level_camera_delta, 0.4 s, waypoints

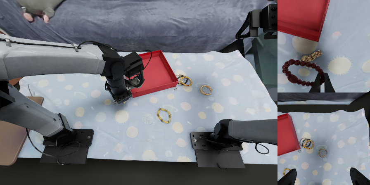R 364 237 343, 0 88 48, 100 1 0, 92. L -79 482 242, 1 100 0, 55 0 -83, 8. Camera 548, 0 87 50, 100 0 0

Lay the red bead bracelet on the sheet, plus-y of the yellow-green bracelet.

R500500500500500500500 L532513437498518504492
